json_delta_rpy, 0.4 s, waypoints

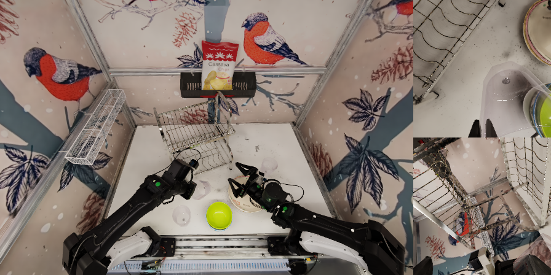R 241 -56 232, 76 65 -6, -30 27 -92, 90. L 211 133 174, 40 -36 -85, -57 -82 7, 5. Camera -111 62 898, 64 0 -77, -1 -100 -1

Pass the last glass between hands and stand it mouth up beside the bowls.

{"right": {"position": {"x": 1.1, "y": -1.4, "z": -5.0}, "rotation": {"roll": -1.6, "pitch": -0.1, "yaw": -0.6}, "grip": 1.00}, "left": {"position": {"x": -15.0, "y": 9.8, "z": -40.3}, "rotation": {"roll": 11.8, "pitch": 17.5, "yaw": 17.0}, "grip": 0.00}}
